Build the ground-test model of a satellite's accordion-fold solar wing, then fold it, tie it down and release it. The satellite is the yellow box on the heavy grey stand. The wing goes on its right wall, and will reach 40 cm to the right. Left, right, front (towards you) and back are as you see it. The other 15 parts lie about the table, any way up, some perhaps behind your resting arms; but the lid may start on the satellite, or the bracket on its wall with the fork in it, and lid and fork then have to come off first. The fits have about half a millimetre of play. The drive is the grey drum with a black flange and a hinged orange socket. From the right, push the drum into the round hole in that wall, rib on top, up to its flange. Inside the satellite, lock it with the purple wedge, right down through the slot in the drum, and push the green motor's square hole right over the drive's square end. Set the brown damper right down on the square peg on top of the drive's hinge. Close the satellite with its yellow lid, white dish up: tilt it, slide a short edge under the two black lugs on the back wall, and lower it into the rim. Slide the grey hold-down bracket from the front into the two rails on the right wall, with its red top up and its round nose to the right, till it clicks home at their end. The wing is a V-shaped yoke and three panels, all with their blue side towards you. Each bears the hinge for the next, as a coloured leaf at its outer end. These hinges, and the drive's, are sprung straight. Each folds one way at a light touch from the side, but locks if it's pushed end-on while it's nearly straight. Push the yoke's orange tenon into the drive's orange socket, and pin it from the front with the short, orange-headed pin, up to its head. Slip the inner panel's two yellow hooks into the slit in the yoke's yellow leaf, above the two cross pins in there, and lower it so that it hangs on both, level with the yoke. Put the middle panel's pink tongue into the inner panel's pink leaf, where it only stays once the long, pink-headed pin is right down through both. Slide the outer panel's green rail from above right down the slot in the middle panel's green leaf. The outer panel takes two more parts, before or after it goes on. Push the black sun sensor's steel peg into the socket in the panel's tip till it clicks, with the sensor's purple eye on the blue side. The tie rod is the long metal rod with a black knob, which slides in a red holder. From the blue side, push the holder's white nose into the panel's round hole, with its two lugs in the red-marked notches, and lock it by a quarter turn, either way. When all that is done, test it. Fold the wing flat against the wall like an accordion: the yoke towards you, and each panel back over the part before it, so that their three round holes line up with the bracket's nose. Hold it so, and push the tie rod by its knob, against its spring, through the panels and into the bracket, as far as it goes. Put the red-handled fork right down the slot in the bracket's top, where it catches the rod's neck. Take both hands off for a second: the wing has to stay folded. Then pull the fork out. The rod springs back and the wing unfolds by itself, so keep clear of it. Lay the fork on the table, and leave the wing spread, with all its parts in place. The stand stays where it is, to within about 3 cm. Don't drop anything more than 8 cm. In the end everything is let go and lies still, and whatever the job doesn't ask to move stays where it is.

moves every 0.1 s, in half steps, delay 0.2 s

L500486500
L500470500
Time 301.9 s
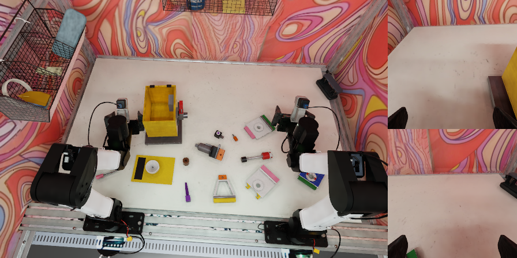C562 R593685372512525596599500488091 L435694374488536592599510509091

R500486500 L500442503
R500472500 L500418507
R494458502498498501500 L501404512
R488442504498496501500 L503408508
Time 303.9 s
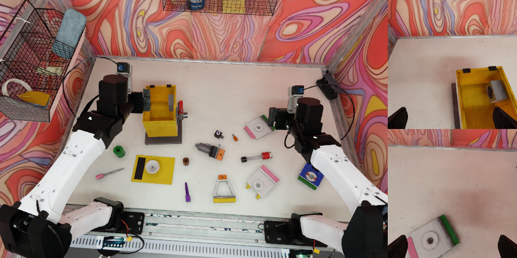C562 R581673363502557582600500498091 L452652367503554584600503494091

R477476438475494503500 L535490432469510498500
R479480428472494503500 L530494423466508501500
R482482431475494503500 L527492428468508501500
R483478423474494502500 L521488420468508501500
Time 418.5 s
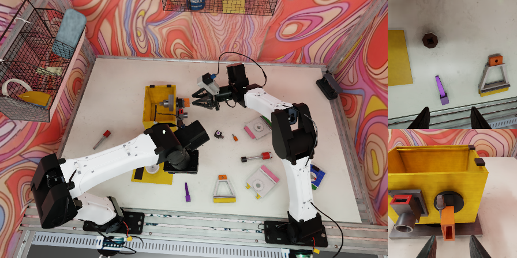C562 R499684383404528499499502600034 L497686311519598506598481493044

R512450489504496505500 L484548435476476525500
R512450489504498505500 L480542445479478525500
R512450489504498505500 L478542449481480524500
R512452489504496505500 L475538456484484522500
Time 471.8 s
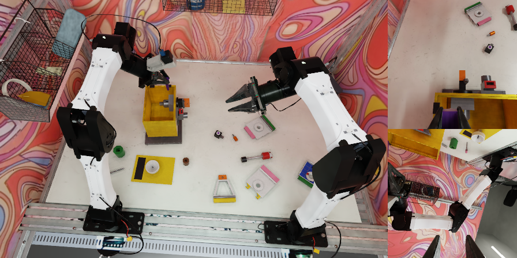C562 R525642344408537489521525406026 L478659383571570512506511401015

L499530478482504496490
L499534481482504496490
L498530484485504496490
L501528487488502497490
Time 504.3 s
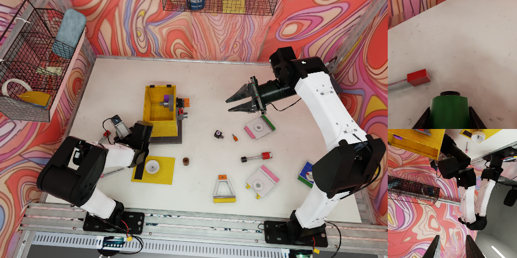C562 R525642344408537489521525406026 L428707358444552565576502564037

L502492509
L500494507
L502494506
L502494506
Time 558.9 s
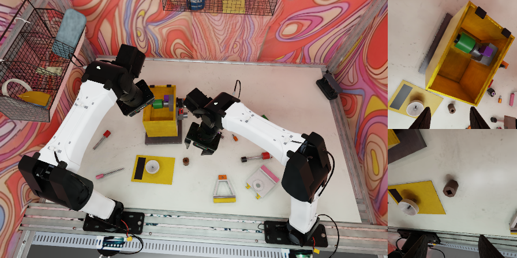C562 R501685328470595491591525468052 L461658356511593534585474545042

R487548502542470469500 L480472445529550519500
R485544503542470469500 L481478447527548520500
R485542503542470469500 L482482449528548521500
R486538508541472472500 L483484450528548521500
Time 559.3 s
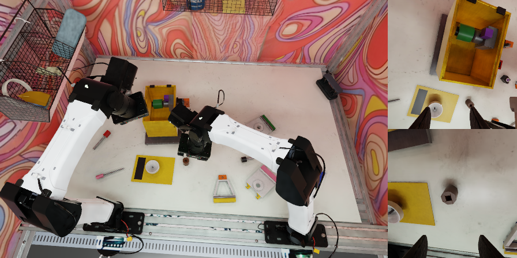C562 R498691325483598503598518487052 L457657348512590541595478521042

R489536508538474474500 L483486453528546521500
R495528514530482480500 L488484467522534516500
R500530520524488485500 L491484474519528513500
R502532523519494489500 L493486480516522511500
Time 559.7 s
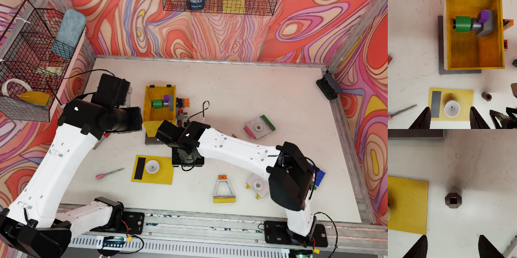C562 R494695323492598516600508504052 L455658341513587548599487498042

R503536520514496489500 L493490478514520509500
R500536517513496491500 L493486478513518508500
R498532514511496492500 L495484479514516505500
R500524510510496493500 L493486478514516505500
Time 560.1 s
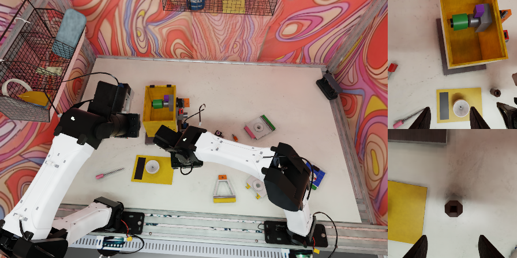C562 R494698324494597521600504508052 L454659339513585551599493487042

R500518510510496493500 L494490475515516507500
R503514508508498494500 L494490475513516508500
R503514508508498494500 L496486481511512504500
R505514506508498494500 L498484487508508501500
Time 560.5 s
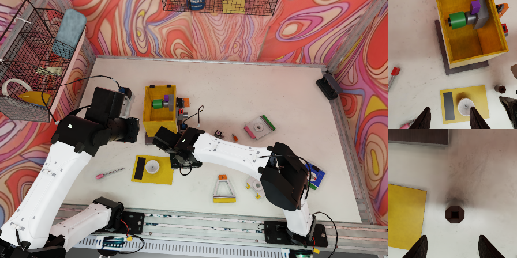C562 R493700325494597523599504509052 L453659337513584553598497480042

R505514506508498494500 L497484490507504500500
R505512506508498494500 L497486490506502498500
R503510508508500494500 L497486490506502498500
R503508508508500494500 L498486487506502498500
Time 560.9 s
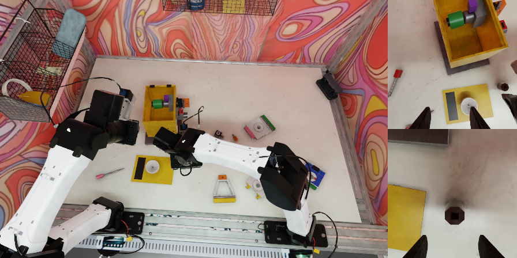C562 R494701325494597523599503510052 L453659337513583554597500477042

R502508506508500494500 L498486487506502498500
R502508506508500494500 L498486487506502498500
R502508506508500494500 L498484487506502498500
R503508508508500494500 L498484487506502498500
R503508508508500494500 L497486490
R502508506506500495500 L498492491
R502510506505500496500 L500494493
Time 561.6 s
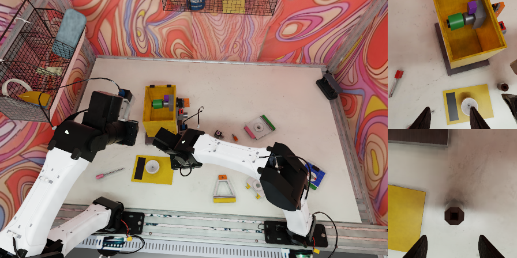C562 R494701325495597524599503510052 L452659336514582556597500477042

R502510506 L500492493
R502508503 L500492493
R504508502 L500492493
R504508502 L500492493
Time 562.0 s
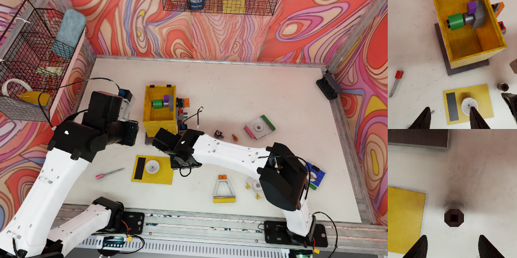C562 R494701325495597525599502510052 L452658336514582556597500476042

R503508500 L500492493
R503508500 L500492493
R503508500 L500494493
R502506503 L500496493
R502506503 L499500496
R502506503
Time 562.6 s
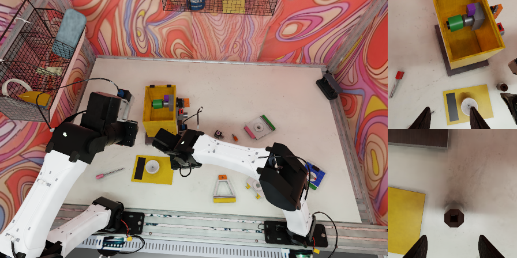C562 R494701325495597525599502510052 L452657336514581557597500476042

R504506502
R504506502 L499502496
R501506502
R501506502
R503506500
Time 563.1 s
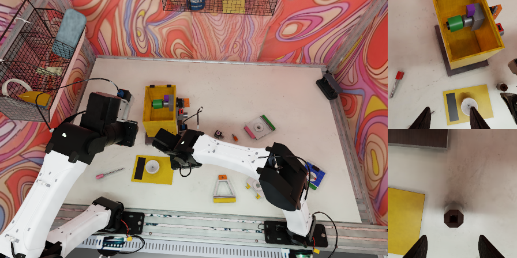C562 R494701326496597526599502510052 L452657336514581557597500476042

R503504500 L500502497
R501504502
R501504502
R501504502
R501504502
R501504502
R502504499
hold
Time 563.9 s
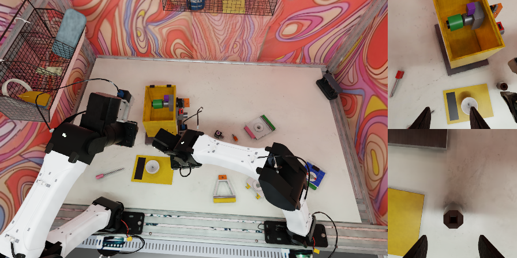C562 R494701326496597526599501510052 L452658335514581557597500476042

hold
hold
hold
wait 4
R500512507
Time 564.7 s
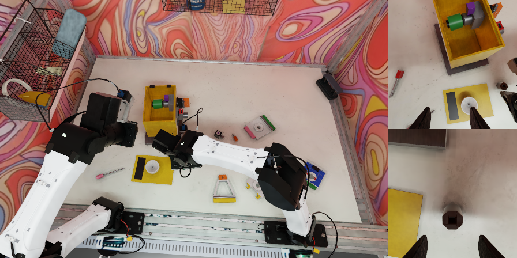C562 R494702326497596526599501510052 L452658335514581557597500476042

R501526514500502500500
R501536514
R499538516
R499528513
R499520516
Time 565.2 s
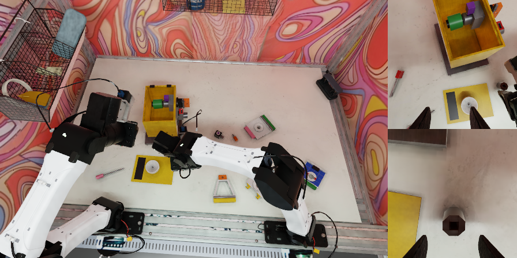C562 R494705326497597526599500510052 L452658335514581556597500476042

R500516517
R502516516
R503518515
R503518515
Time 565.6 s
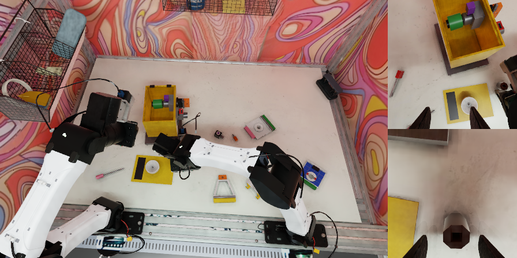C562 R493709326497596526599500511052 L452658335514581556597500476042

R503516515
R503516515
R507512512
R506508511
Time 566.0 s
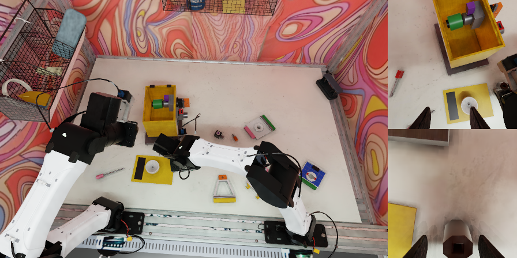C562 R493711327497596526599501511052 L452658335514581556597500476042

R506504511
R504502509
R504502509
R504502509
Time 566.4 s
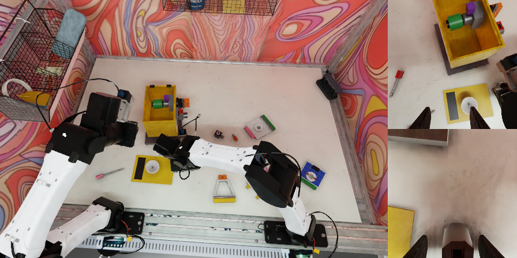C562 R493712327497596526599501511052 L452658335514581557597500476042

R504502509
R504502509
R504502509
R504502509
R502500506
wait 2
R498500501500500500460
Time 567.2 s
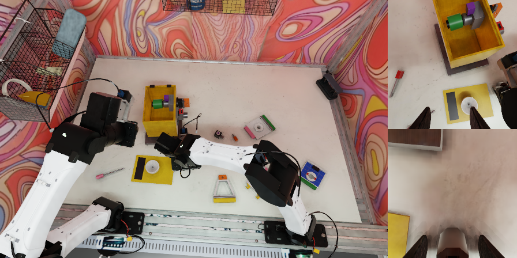C562 R494712328497596526600500510052 L452658335514581557597500476042

R498500501500500500460
R500500500500500500467
R500500500500500500478
R500500500500500500478
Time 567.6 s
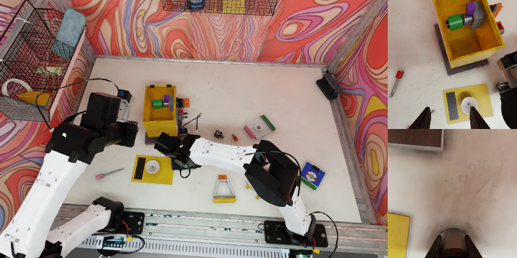C562 R494712329497596526600500510023 L452658335514581557597500476042

R500500500500500500478
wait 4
R500482500 L513500501493498490516
R500466500 L528502501486496481516
R505448506502500506490 L546500506479494471508
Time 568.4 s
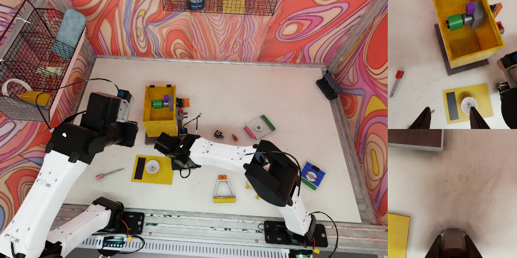C562 R494712329497596526600500510023 L452658335514581556597500476046

R507428517506502515490 L559500506473492463500
R522420533513504528490 L566498506469490458500
R535414541520506540490 L570494503467488455500
R542422544526504548490 L570492501464488454500
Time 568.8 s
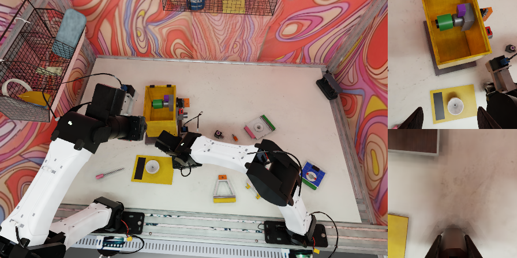C562 R495710330497596527600501509023 L459657338523584549597486480058

R537430547530502555490 L570492498462488456500
R526434543536500558490 L569492496461488457500
R519430543538500559490 L569492496459488458500
R499420543539500563490 L568490495455488459500
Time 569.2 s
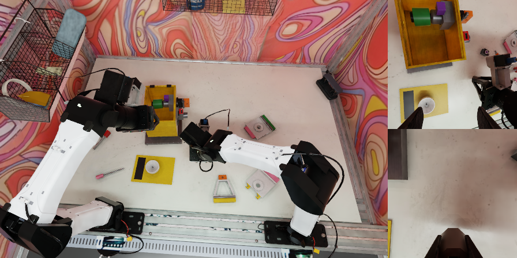C562 R508704335484592536599516504023 L469655340537585538593464490058

R483408547540500565490 L566490496453488460500
R466400548539502566490 L565490494452488461500
R457394546536502566490 L564490493453488463500
R458386544533502568490 L563488491451488464500
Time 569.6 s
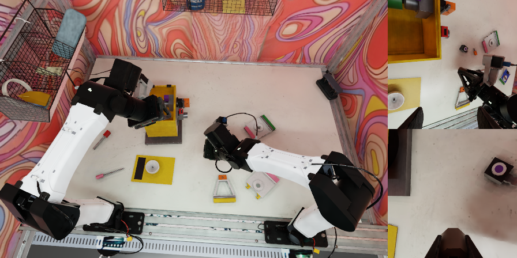C562 R515700339467581549593536504023 L478653342551582525584446504058

R462380540531504569490 L561488492449488465500
R471374534531504569490 L560486493446488468500
R475370526534502569490 L558486494445490469500
R481364521534500569490 L557486493445490469500
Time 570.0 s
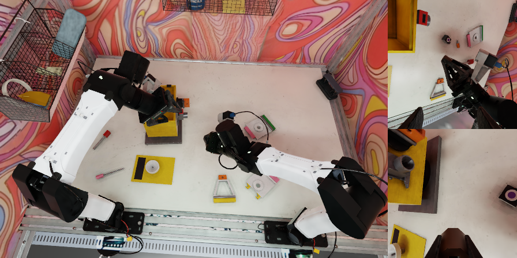C562 R513691345451564559582557506023 L487651344563577513574436522058

R487358517535498568490 L554486490443490470500
R494350509537496567490 L552486489443490473500
R500346503540494568490 L551482492441492474500
R506348491540490565490 L551482495441492474500
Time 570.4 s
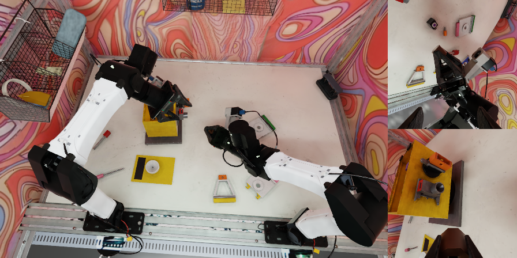C562 R513681349440543567566575510023 L496649346573569500563434541058

R509352486539490563490 L547484493439494475500
R504376485533490548490 L532490489451496481500
R503382480532488543490 L530488490453496483500
R505390476531488539490 L530488490453496483500
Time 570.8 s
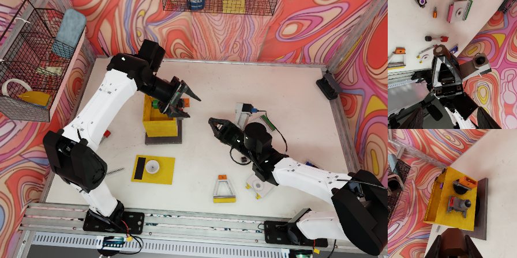C562 R516668350434520572547586520023 L503647348580559488553439559058

R508406477527490533490 L526488491459498485500
R508410474524490529490 L528494491461498487500
R507414475523490528490 L528496491464500489500
R507422475521490525490 L526496491470500490500
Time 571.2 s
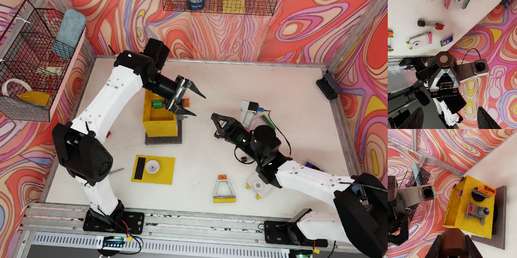C562 R517661349431506572536589527023 L507646348584551481548447570058

R503436478519492519490 L523500491477500492500
R500444480516492515490 L520502490482500493500
R499450481515494514490 L520506490485500493500
R499452481514494512490 L520512490486502495500
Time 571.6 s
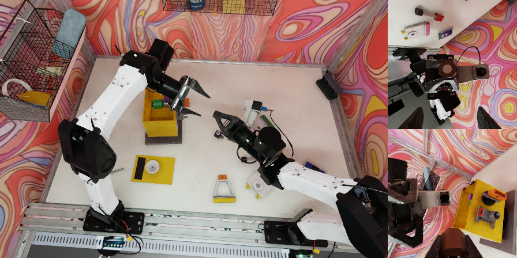C562 R518657348430499572530590531023 L510646348585547477546453575058

R500454483514494512490 L519514489488502497500
R499454481511492512490 L516512488489502496500
R497456482511492512490 L510512490489500496500
R498456484511494512490 L504512492490500497500
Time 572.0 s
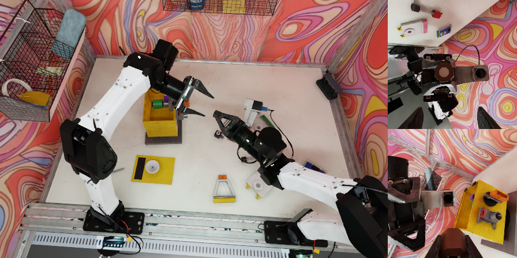C562 R518656348430497571529590532023 L513646348586545477545453576058

R498456484513494511490 L501504492490502497500
R498456484513494511490 L500500490492502496500
R498456484513494511490 L500500490492502496500
R498456484513494511490 L500500490492502496500
